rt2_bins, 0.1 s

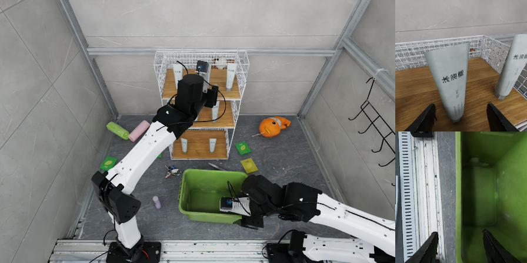R 92 -70 190, 11 49 -86, 99 -7 9, 55. L 454 33 452, 93 -31 -18, -31 -95 -1, 61. Camera -129 59 883, 65 1 -76, 1 -100 0

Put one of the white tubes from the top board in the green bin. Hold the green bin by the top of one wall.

0 128 128 123 128 128 128 98 130 127 127 128 128 128 80
